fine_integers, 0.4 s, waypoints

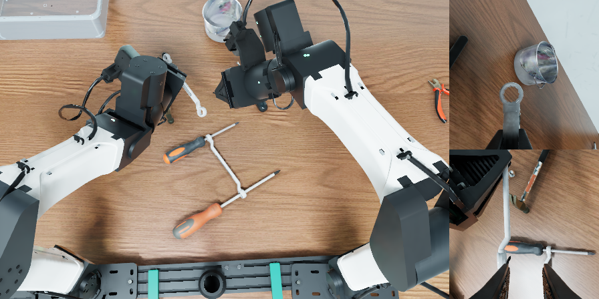R 331 -25 184, 22 61 -76, 45 -76 -47, 25. L 403 83 143, 84 -18 -52, 37 -52 77, 10. Camera -19 -32 841, 34 1 -94, -1 -100 -2
33128,-2544,18409,-24483,-4972,-4785,2511,40315,8328,14338,20752,10145,10242,997

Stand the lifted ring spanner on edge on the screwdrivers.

33590,-2205,19340,-24104,-4965,-4802,2580,38802,5180,15593,19588,9765,9915,0
